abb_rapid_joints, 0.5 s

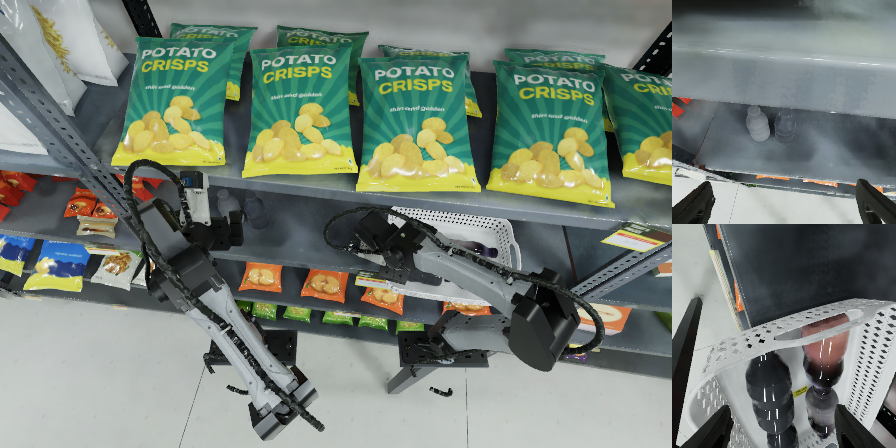R joints 47 70 48 -60 22 -29, 192 -120 115, 37 -16 -92, 89 -24 40, 69. L joints 41 40 66 -68 34 25, 191 271 322, 84 -2 -55, -1 -100 2, 93. Camera -182 32 928, 50 0 -86, 1 -100 0
T_ROB_R: MoveAbsJ [46.6,69.6,47.9,-59.7,22.4,-29.3], vmax, fine, tool0;
T_ROB_R: g_MoveTo 69.3;
T_ROB_L: MoveAbsJ [41.1,40.3,66.2,-67.7,34.4,25.0], vmax, fine, tool0;
T_ROB_L: g_MoveTo 93.2;

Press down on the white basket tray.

T_ROB_R: MoveAbsJ [41.9,71.4,42.8,-60.4,23.2,-35.7], vmax, fine, tool0;
T_ROB_R: g_MoveTo 69.9;
